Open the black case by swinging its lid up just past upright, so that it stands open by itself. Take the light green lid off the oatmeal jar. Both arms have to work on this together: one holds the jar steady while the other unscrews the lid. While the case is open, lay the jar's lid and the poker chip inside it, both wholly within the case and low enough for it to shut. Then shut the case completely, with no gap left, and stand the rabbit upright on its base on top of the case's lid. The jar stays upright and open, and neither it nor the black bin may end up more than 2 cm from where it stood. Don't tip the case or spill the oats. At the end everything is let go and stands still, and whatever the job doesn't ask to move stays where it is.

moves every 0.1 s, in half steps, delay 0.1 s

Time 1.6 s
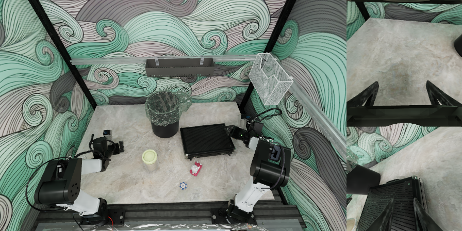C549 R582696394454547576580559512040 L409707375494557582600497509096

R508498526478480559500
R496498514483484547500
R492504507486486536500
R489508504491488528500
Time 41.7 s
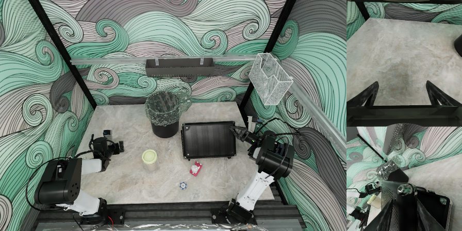C549 R581680384424498565549565558045 L409707375494557582600497509096

R533436557550524471500
R534436559550524471500
R535436561550524471500
R535438561550526474500
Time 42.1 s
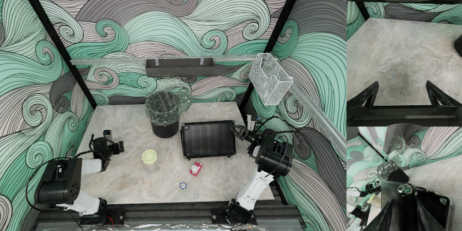C549 R580680386423498563547565560045 L409707375494557582600497509096

R536438555550528474500
R538438550550528474506
R539438547550530474500
R539438547550530474500
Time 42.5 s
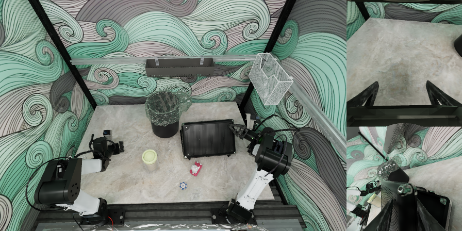C549 R580680387422498562547564561045 L409707375494557582600497509096

R539438547550530474500
R539438547550530474500
R539438547550530474500
R538440545548530475500
R539440544548530475500
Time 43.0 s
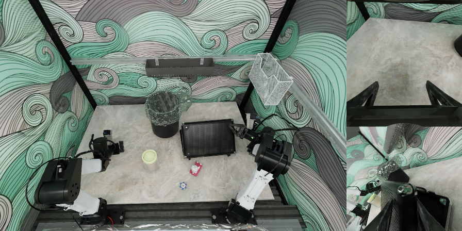C549 R580679388421498562546564562045 L409707375494557582600497509096

R538442543547530478500
R538444538545532479500
R538444538544532480500
R539444535544532480500
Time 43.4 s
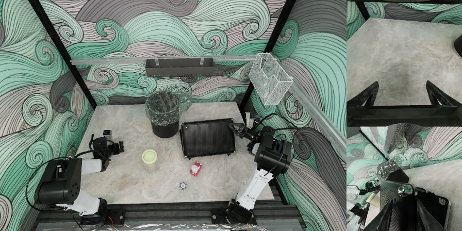C549 R579679389421498561547562563045 L409707375494557582600497509096

R539444535544532480500
R535464533531528487490
R532484528518524492490
R527504524506520499490
R523522517494516506490
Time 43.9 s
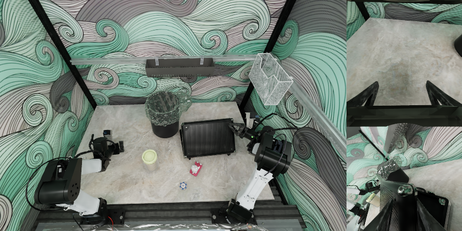C549 R579679389421498561547562563045 L409707375494557582600497509096

R518540511484512512526
R515556505472508519526
R513560502468508521536
R506570494461504525519
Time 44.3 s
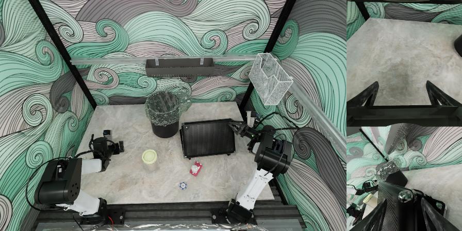C549 R580677390422497562550557565078 L409707375494557582600497509096

R506572494461504525510
R508572493461504525500
R506572494461504525500
R506572494461504525500
R506572494459504526500 L527488503500506496500
R506572494459504526500 L556476505497514490500
R506572494459504526500 L563470505497516490500
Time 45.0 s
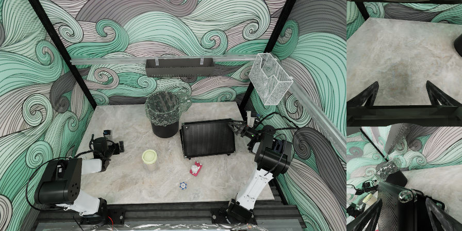C549 R580677390422497562550557565088 L410707375496558582600496508096

R514566480464518521500 L572456509499518487500
R520562466464530518500 L574454508498518485500
R521560460465532515500 L566464503497516486500
R526546457470536512500 L573464502497516486500
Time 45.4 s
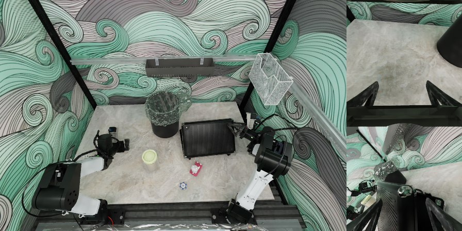C549 R580678388425498567553558561088 L421702376506558581600492498096

R532546459473542509500 L576462500497516486500
R527558459469538513500 L569462500497514488500
R526558457471540514500 L571456499499516487500
R528558456471542514500 L572454498499516487500
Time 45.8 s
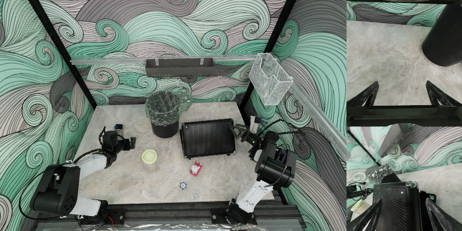C549 R583675383437500578566552554088 L432697377516558580599486490096

R523560457471538517500 L566458499497514488500
R510546446470528508500 L572456498499514487500
R496538433466520501500 L575454494499516487500
R489546433464514502500 L568460493500514488500
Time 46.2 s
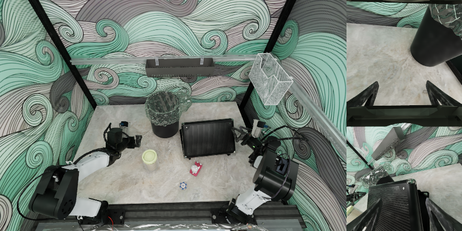C549 R585672377450502586577546544088 L442692377525558578597482482096

R474554430460508502500 L565458493501514490487
R460576431450502506500 L563458494501512490487
R449584423444500507500 L568458493500514488493
R457588437447500512500 L551464496501510490500
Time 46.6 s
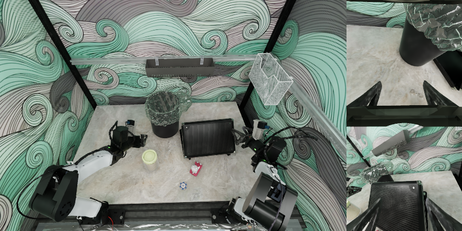C549 R581663367454509588586530542088 L454688375535557575594477473084

R452588440447498512500 L550468494501510490500
R443586441445498509500 L555474491499512491500
R433568432446496503500 L567470489501514490500
R448560442453498506500 L554474494499512491500
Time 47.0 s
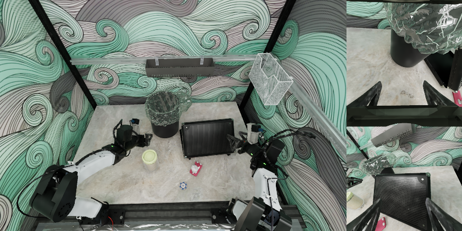C549 R573664360453519586587526542088 L461685374540555573592475469084

R449566444450500506500 L554480494499512491500
R444578442446500506500 L559486494497512490500
R431572436444498500500 L570486490497516490500
R452564445451502503500 L558486492497512490500
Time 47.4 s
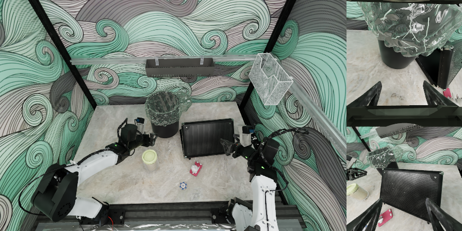C549 R561661352451530581587517546088 L471682373548553570588471462084

R456564447452504500500 L558486492498512489500
R452568445448506498500 L561488493498512489500
R440570440445504492500 L574488492499516487500
R460566451450506497500 L563484496502514487500
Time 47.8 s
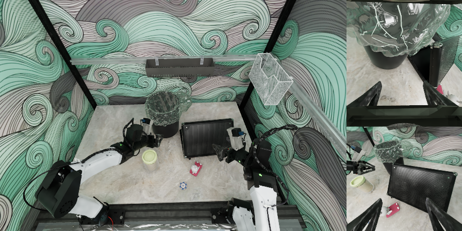C549 R551659346449537578586510551088 L478682371553553566585468458084

R469568453449512492500 L562480499503514485500
R469572453446514490500 L566480499503516485500
R451566443447510484500 L579482496503518482500
R472562456453516486500 L565484497503516485500
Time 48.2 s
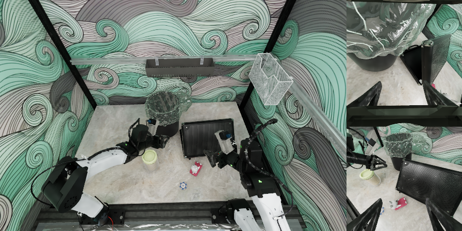C549 R540657338447545572582506557088 L487683369560551562580464452084

R483564462452520481500 L565488497502516483500
R483568462452522477500 L566488499502516480500
R470566455454518471500 L575490498502518480500
R482568464457520474500 L565490497503516482500
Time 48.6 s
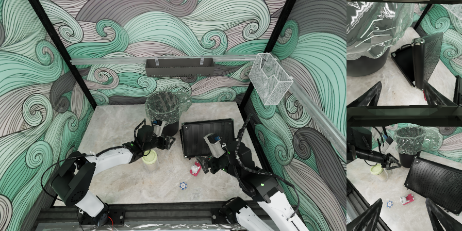C549 R528654329445555563577504564088 L496685368568549555573458447084

R498568476461526472500 L557486499503516482500
R508566482464526470500 L549484504503514482500
R503562477468522472500 L547484505504512484500
R503562477469520474500 L543486503503512485500
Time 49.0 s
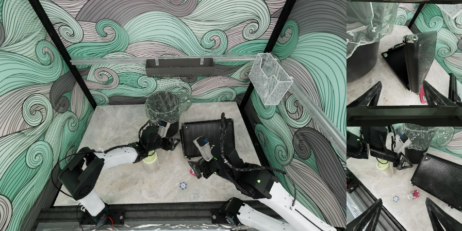C549 R523654325449562560577502564088 L502686368573546551569454443084

R511562482472520475500 L539486500504510486500
R514560488474520475500 L533486502503510489500
R515560489475518477500 L531486501503508489500
R515560489475518477500 L529486502503508489500
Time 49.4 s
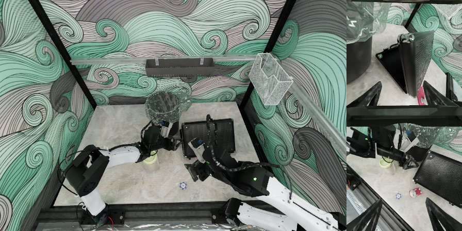C549 R520654322452566557577501564088 L505687368576543549565452441084

R512558489477516476500 L528488500503508489500
R512556489477516476500 L528490500502508492500
R516558491478516478500 L526488501502506492500
R521560497481518479500 L522486501503506494500
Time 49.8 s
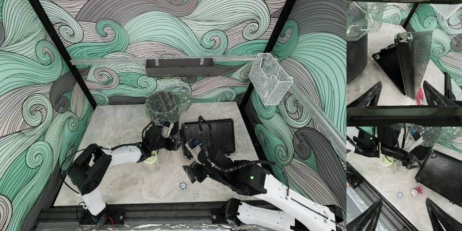C549 R517654321453568556577500564088 L507688368578542547563450440084

R524560498482518480500 L519486501503504494500
R524558498482516480500 L516488500503504494500
R524558498482516480500 L514488501503504494500
R524558498482516480500 L514490501501504495500
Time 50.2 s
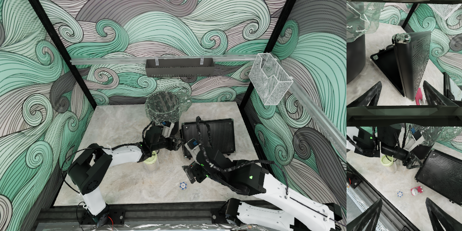C549 R517654321454569556577500564088 L508687368579540546562450439084

R522558499482516480500 L514492501
R522556499483516482500 L513492502
R522556499483516482500 L513492502
R522556499483516482500 L513492502
R522556499483516482500 L513492502
R522556499483516482500 L513492502
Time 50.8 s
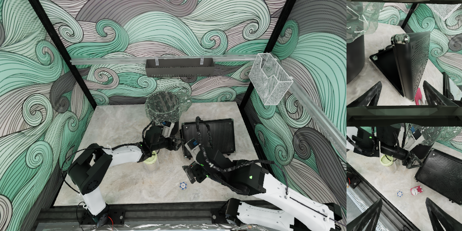C549 R518654321455570556578500563088 L508687368579540546561449439084

R520552498484514484500 L510492501
R517542497486510487500 L509494499
R514530497491506492500 L504496500
R511522498494504494500 L504498500
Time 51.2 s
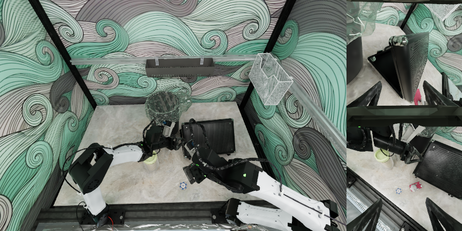C549 R519659321461575554580499560088 L509686368580539545560449438084

R508520498495502496500
R508518498495502496500
R508518498495502496500
R508516498495502496500
R508516498495502496500
R508516498495502496500
R508516498495502496500
R508516498495502496500
R506516499495502496500
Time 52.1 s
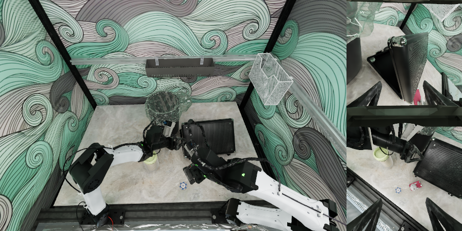C549 R519660321462576553580498560088 L510686368580539545560449438084

R506514499
R506514499
R505514497 L511502507
R503514498 L523502517503502501500
R504514500 L531504522503502501495
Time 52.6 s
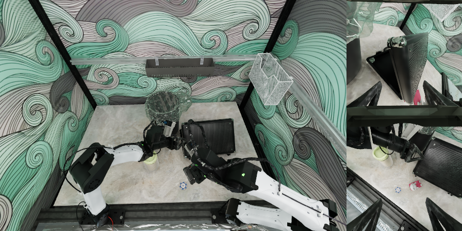C549 R519660320463576553580498560088 L512686369581538545559449438084

R503514498 L527506519503502501495
R503514498 L521506516
R504514500 L510504510
R504512500 L509502508
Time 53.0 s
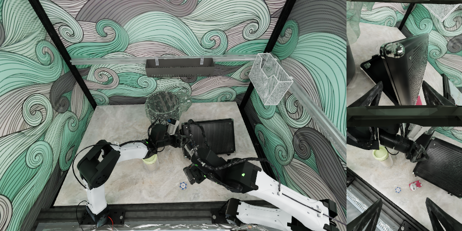C549 R519660320463576553580498559088 L516687372581537544558449437080

R503512498 L509502508503502501500
R503514498 L510504510
R504512500 L511508512
R503512498 L512506509
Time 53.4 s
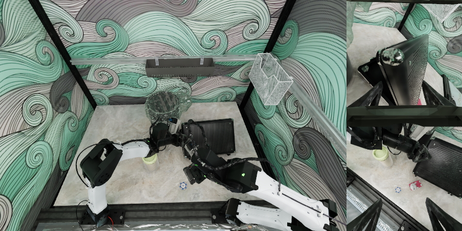C549 R519660320463576553580498559088 L518687373582537544558449436080

R503512498 L508504507
R504512500 L504502502
R504512500 L500504500502500503495
R503512498 L498504501502500503495
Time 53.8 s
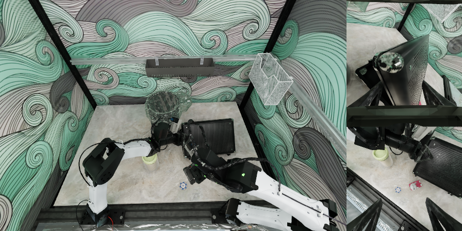C549 R519660320463576553580498559088 L519687374582536544557449436079

R503512498 L498504501502500503490
R504512500 L498504501502500503490
R504512500 L498506501502500503490
R503512498 L497506499502500503490
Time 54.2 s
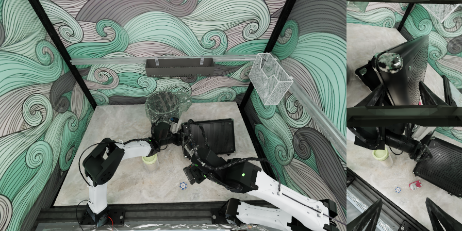C549 R519660320463576553580498559088 L519687374582536544557449436066

R503512498 L497506499500500504490
R503512498 L497506499500500504490
R503512498 L496506500500500504490
R504512500 L495508503500500504490
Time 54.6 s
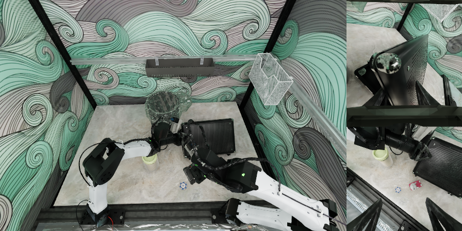C549 R519660320463576553580498559088 L520686374583536543556449435052

R504512500 L495508503500498504490
R503508498 L495508503500498504495
R502506499 L494508501500498504495
R502506499 L494508501500498504495
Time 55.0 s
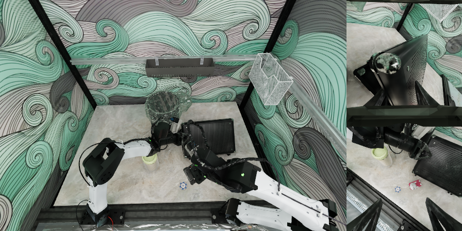C549 R520661320463577553581498559088 L520686374583536543556449435051

R502506499 L495508503500498504505
R502506499 L494508501
R500506500 L494508501
R500506500 L496508500
L495508503
L494508501
L496508500
L495508503
L495508503
L494508501
L495508503
L497508502
L495508503
L494508501
L494508501
L494508501
L495508503
L494508501
L496508500
L496508500
L497508502
L495508503
L496508500
L494508501
L486482515511492503500
L477458529520486502500
L484444528525488499500
L490430527529492495500
L494410513541500491500
L497388499550508487500
L501390486557512490500
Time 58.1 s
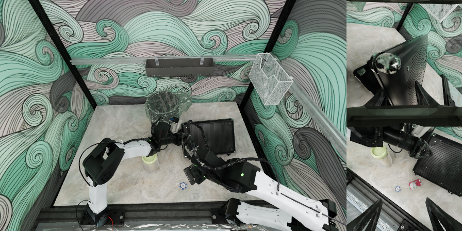C549 R520661320464577552581498559088 L520686374583536543556449435051

L504390475562516492500
L500396472564514498500
L500404468563512501500
L499412466561512502500
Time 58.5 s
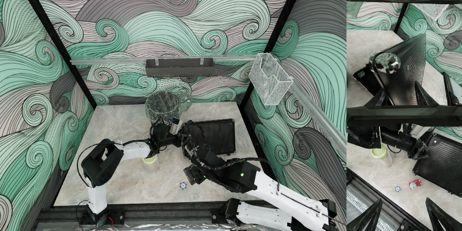C549 R520661320464577552581498559088 L519685371584533543554456428050

L500420468558512504500
L502428471553512504505
L501436474549510504500
L501440474547510505500
